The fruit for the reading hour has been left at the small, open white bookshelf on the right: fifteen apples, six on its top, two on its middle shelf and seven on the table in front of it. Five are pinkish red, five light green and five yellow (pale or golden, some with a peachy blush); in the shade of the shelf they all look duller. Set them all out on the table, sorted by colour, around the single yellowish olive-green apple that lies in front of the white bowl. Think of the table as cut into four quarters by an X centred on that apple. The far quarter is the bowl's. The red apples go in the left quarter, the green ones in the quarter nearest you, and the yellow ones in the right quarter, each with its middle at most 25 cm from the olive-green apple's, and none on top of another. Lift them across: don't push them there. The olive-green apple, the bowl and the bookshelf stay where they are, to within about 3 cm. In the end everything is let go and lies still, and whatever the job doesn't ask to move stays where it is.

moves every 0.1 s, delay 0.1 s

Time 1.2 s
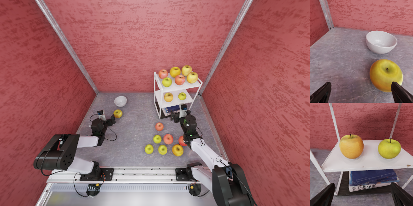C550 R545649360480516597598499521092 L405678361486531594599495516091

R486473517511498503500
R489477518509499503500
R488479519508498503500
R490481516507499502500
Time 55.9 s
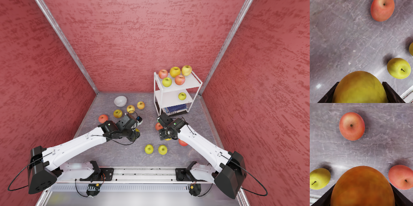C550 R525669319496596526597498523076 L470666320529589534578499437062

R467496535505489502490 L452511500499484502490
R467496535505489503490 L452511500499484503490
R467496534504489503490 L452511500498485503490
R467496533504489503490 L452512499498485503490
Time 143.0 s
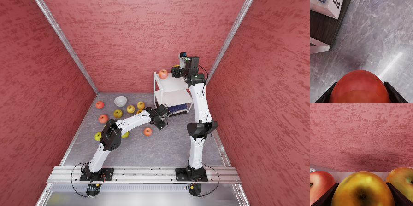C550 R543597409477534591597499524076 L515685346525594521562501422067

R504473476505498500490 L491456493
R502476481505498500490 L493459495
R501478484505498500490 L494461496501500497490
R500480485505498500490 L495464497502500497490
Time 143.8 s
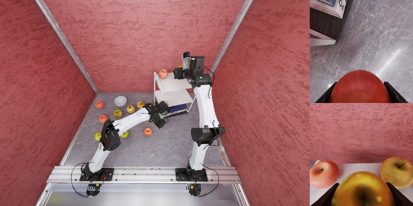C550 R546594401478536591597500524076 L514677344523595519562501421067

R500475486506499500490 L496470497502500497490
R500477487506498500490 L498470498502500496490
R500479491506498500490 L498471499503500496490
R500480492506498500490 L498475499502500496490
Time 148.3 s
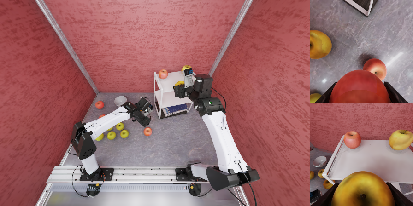C550 R541599365471536589595499531076 L484668344522594525575500433067

R477513478504496501490 L467505514501489499490
R474514482503497501490 L467505515501489499490
R473515484503497502490 L466506516501488499490
R472515487503497502490 L465507515501488499490
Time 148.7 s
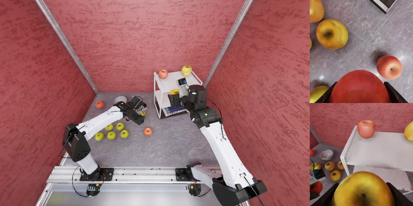C550 R532607356465537586592498538076 L473668348520594528581500441067

R472516489503497503490 L465506515501488499490
R470514493503498503490 L465505515501488499490
R469514495503498503490 L465505515501489499490
R468513497503498503490 L465504515501489499490
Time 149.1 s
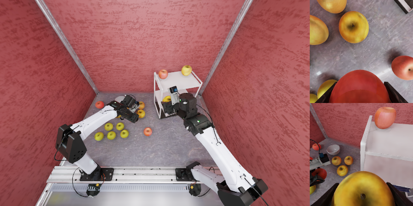C550 R522616351460539583590497544076 L461669351517594530587500451067

R468514498502498503490 L465504515501489499490
R467515500502498503490 L465504514501490499490
R466518502502499503490 L465505513501490499490
R465521504501499503490 L465505513500490499490
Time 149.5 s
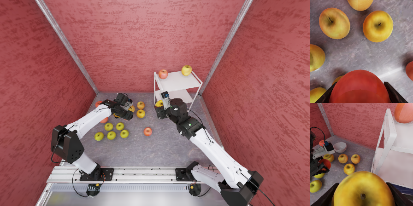C550 R511622348455539580587497550076 L449669356513593533593501462067

R464521505501499503490 L465505514500491500490
R464519507501499503490 L466505514500491500490
R463518508502499504490 L466504515501492500490
R463518509502499504490 L466504516501492499490
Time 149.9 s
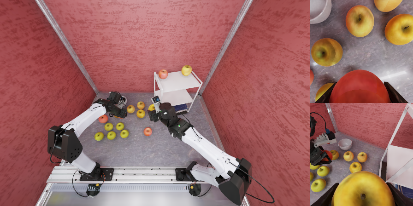C550 R500631348452541577584497554076 L437669359509593535596501473067

R463518509501499503490 L466504517501492499490
R462517510501499503490 L466504518501492499490
R462516510502499504490 L468504520501492499490
R461513512502499504490 L469505522500492499490
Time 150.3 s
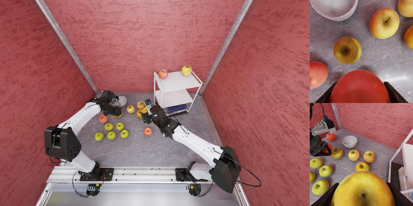C550 R488641349449543574582497557076 L425668363504593537599502484067

R461510514503500505490 L469508523499492499490
R460507516503500505490 L469511523498492499490
R459504517504500506490 L468512521498492499490
R458503517504500506490 L469512520498493499490
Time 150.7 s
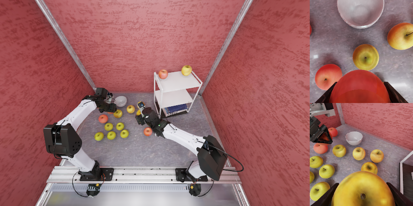C550 R477650351448546572580497560076 L414666369501592540600502494067

R459504517504500506490 L469512520498493499490
R460506517503499506490 L469513522497493498490
R461509517503499505490 L470515522497493498490
R462511516503499505490 L471520522497493498490
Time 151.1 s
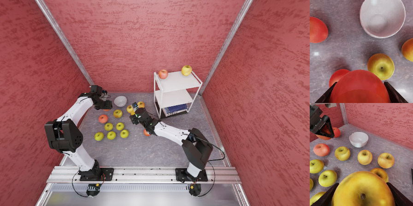C550 R466657356446545571579497562076 L403666376497591541600502503067

R461513515502499505490 L472524520497493498490
R462516514502499505490 L475529520497494498490
R464518514502499505490 L475531521497494498490
R467521513502500505490 L479536521498494498490
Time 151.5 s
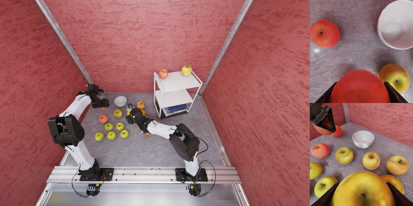C550 R456665360444545570577498563076 L394670381494592539599502510067

R469523512502500504490 L482539521499495498490
R472526511502500505490 L487543518500496499490
R476528510502500505490 L490546517500497499490
R481531509502500505490 L493548513500497499490
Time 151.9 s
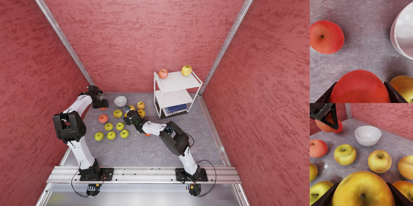C550 R449676363443545569577498564076 L390678385493592538599502514067

R484532508503500505490 L494550510499497498490
R486527507503500505490 L495548507499497498490
R487523506503500505490 L495543507499498498490
R488515505503500505490 L495537506
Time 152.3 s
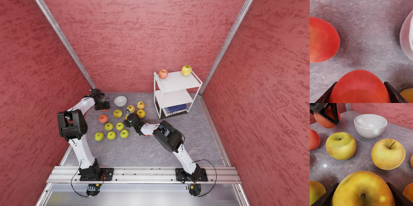C550 R447689365444546569576498564076 L389687387493592538599502514067

R489510504503500505490 L496533505
R491508503502500504516 L497528502499498498525
R493508501501500502516 L497525500498498498525
R494508500500500501515 L497523500498498498522
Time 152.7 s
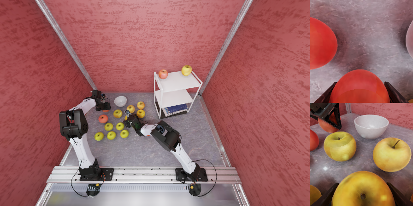C550 R445691366442542570577499564083 L389691389492591540599502514079

R495509500 L498524497497498498500
R496511499 L498525496496498498500
R497513498 L498525495495498498500
R497514498 L498525494495498498500
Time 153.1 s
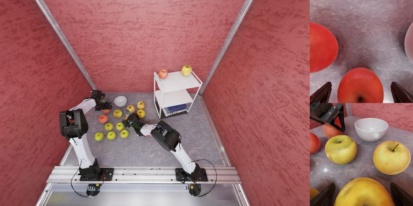C550 R445690366441540570577499564091 L388690390492591542599502514090

R500508495 L499519492495498498500
R503502492 L500512489495498498500
R510489485 L502498484495498498500
R516476478 L504484479495498498500
R518460475 L506469476496498498500
R517452475 L506461475497498498500
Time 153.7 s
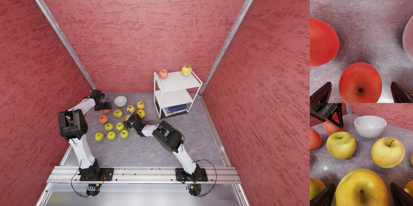C550 R448687363442542570576499565091 L389687388492591540599502514090

R515464479 L505469479497498498500
R514482482497501498500 L505480483496498498500
R510502488496502496500 L504496487495498497500
R507513491495502495500 L503506490494498497500
